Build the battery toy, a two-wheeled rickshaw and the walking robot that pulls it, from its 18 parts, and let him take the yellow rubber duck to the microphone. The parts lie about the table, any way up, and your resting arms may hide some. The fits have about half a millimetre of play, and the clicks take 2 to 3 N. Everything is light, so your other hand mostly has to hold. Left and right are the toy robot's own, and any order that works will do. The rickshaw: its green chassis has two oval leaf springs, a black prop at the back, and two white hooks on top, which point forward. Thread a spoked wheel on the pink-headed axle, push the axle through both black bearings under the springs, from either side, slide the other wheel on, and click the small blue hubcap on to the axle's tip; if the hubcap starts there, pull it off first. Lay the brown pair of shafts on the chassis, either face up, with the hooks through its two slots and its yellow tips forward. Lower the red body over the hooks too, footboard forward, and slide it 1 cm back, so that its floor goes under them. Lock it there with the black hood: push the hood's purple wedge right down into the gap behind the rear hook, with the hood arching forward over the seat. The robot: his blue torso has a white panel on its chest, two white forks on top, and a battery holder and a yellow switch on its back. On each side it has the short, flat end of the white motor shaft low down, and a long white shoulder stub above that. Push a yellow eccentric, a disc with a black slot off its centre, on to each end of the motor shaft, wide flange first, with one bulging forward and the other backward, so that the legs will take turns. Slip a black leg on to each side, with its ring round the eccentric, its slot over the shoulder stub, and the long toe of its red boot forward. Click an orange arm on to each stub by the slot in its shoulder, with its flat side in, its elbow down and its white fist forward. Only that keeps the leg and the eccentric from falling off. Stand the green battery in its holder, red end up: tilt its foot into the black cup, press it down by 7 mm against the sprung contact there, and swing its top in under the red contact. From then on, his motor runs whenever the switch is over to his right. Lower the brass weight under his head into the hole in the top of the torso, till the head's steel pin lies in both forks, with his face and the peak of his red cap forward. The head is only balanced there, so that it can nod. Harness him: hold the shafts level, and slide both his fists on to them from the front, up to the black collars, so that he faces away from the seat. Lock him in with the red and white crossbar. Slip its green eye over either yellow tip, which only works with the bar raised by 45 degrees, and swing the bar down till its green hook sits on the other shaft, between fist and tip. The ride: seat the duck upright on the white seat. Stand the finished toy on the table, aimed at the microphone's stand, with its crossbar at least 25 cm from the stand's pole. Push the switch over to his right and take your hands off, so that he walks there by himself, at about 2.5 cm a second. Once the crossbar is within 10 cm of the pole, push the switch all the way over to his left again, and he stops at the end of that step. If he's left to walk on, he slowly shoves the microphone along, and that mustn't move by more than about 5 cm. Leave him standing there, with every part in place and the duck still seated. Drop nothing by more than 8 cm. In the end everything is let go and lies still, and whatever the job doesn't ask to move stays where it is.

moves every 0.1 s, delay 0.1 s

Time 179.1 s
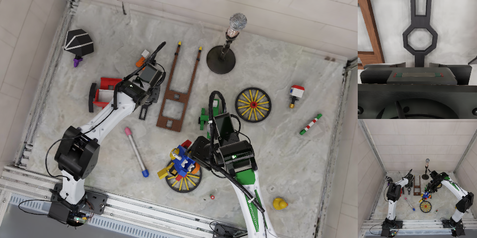C582 R509727257448585494424458549032 L472779318509597524404502527037

L499506506
L499503505
L498501504
L498501504
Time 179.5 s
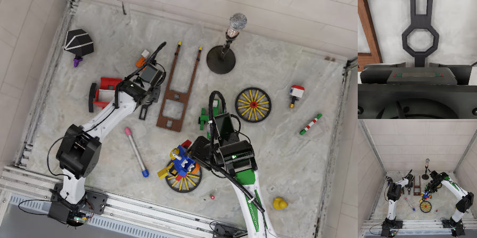C582 R509727257448585494424458549032 L472781318509597524404502527037

L498501503
L498501503
L498501503
L498501503
L498501503
L498501503
L499501501
hold
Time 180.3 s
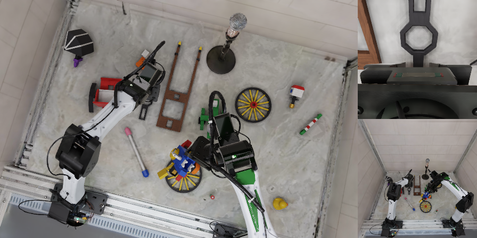C582 R509728256448585494424458549032 L472781319509597525403502526037

hold
hold
L500501499500501500469
L500501499500501500469
L500501499500501500486
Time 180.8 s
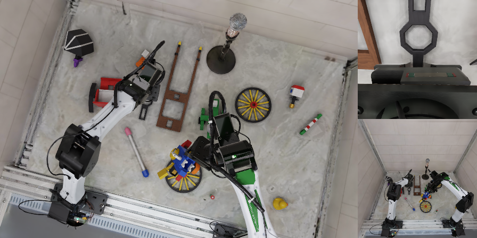C582 R509728256448585494424458549032 L472780320509596525403502526018

L500501499500501500492
L500501499500500500492
L500501499499500500492
hold
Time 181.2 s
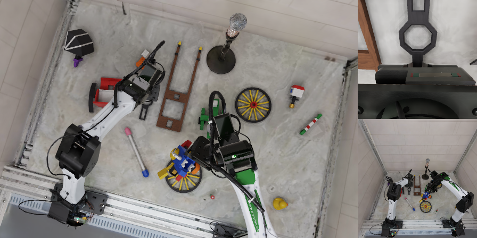C582 R509728256449586494424458549032 L472781320509596525404502526015

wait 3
L500492500
L500484500500500500490
L501469497499498498490
L502456493497496495490
L504451478490489489490
L506449465484483482490
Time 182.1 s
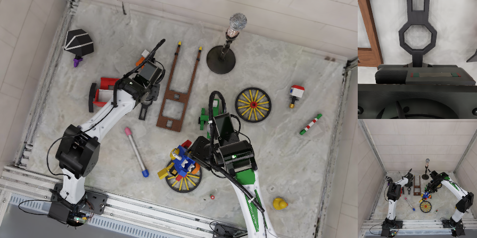C582 R509728256449586494424458549032 L471777319509597522403503525015

L506449454478478478490
L507452450475475477490
L508456447472473478490
L508460444469473479490
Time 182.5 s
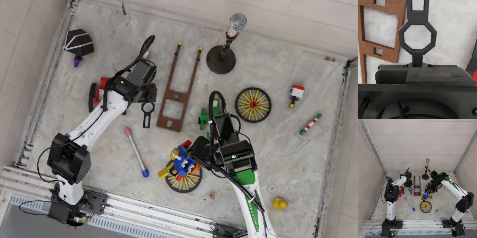C582 R509728256449586494424458549032 L472766309522597507403522503015

L508462442467473481490
L507462441466473482490
L507461442465472484490
L508459442465473485490
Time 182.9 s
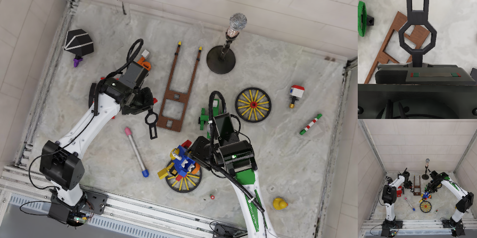C582 R509728256449586494424458549032 L474759296538592487411533470015

L508458443464473486490
L508459443463473487490
L507460446463475488490
L507461450465477489490
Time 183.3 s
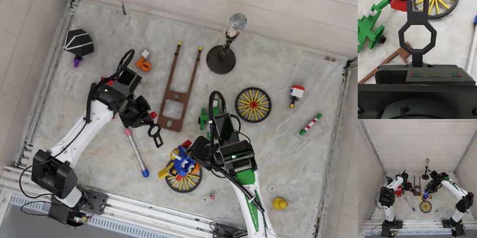C582 R509728256449586494424458549032 L475752283553580472426528439015

L510466456470481491490
L512472460474484492490
L516480467482490494490
L519486474489494495490
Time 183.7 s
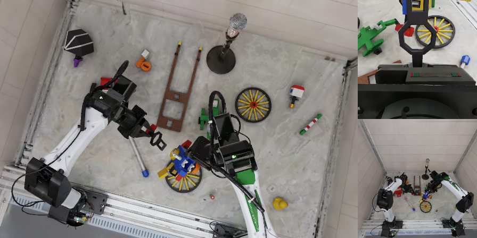C582 R509728256449586494424458549032 L476747273563569463440513421015

L517486482494497495490
L511485488496498495490
L505483492497498495490
L503484492498498495490
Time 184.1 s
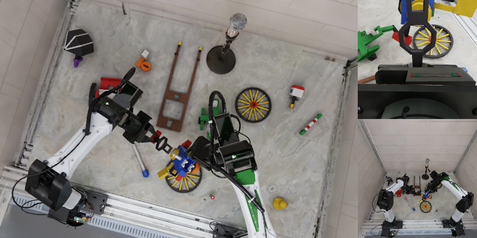C582 R509728256449586494424458549032 L480748269564566461442508419015

L503484491498499495490
L502484491498499495490
L502483491498499495490
L502483491498500495490
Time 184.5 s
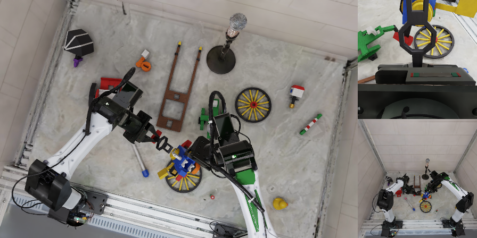C582 R509728256449586494424458549032 L481748269564566462443508418015

L502483490498500495490
L502484490498500495490
L501484491498500496490
L501484491498500496490
L501484491498500496490
L501484491498500496490
L501484491498500496490
L501485491498500496490
L501489492498500497490
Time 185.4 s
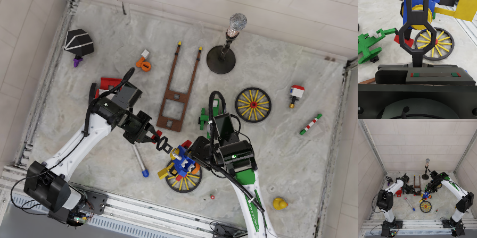C582 R509728256449586494424458549032 L481746269566565462443510418015

L500496494
L500500495
L499501496
L499501496
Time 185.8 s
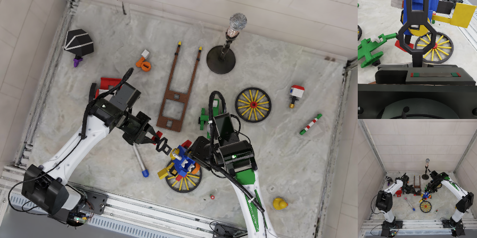C582 R509728256449586494424458549032 L481744268568563462443511418015

L499501496
L499501496
L499501496
L499501496
L500501497
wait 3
L502501498
L504503497
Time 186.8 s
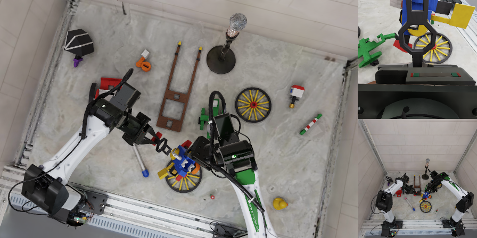C582 R509728256449586494424458549032 L481744267567563461444510418015

L505503497
L508503498
L510503499502501500490
L510503500
